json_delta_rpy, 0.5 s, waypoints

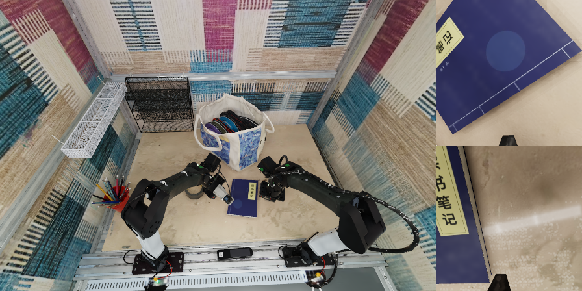R 220 -165 73, 4 9 -99, -31 -94 -10, 0. L 265 31 63, 1 -51 -86, -62 67 -40, 0. Camera -133 66 869, 65 -2 -76, -4 -100 0

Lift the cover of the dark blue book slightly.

{"right": {"position": {"x": -16.9, "y": -1.1, "z": -5.0}, "rotation": {"roll": 1.9, "pitch": 1.1, "yaw": 4.6}}, "left": {"position": {"x": -9.8, "y": 0.6, "z": -2.5}, "rotation": {"roll": -0.9, "pitch": 1.8, "yaw": -0.1}}}
